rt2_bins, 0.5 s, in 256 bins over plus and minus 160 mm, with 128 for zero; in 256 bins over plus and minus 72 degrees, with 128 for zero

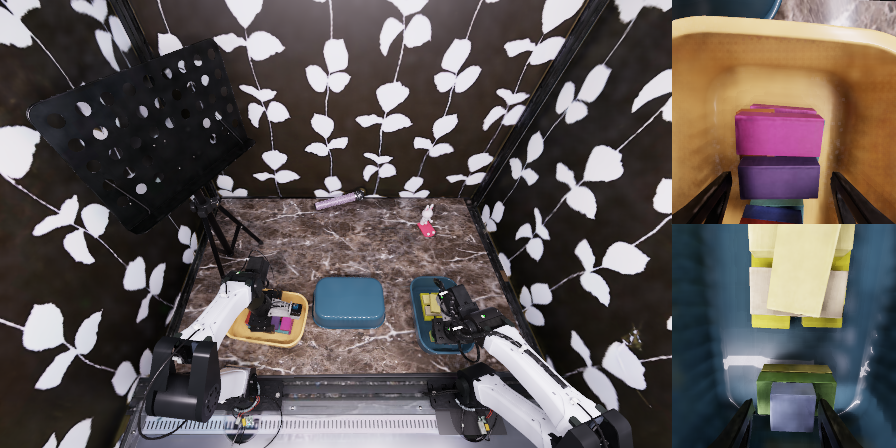R 151 -264 51, 21 2 -98, 2 -100 -2, 47. L 197 249 53, 0 -21 -98, -100 10 -2, 78. Camera -101 71 899, 62 -2 -78, -1 -100 2

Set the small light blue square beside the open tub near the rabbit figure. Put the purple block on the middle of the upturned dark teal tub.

0 128 128 128 128 128 128 129 128 128 128 128 128 128 43
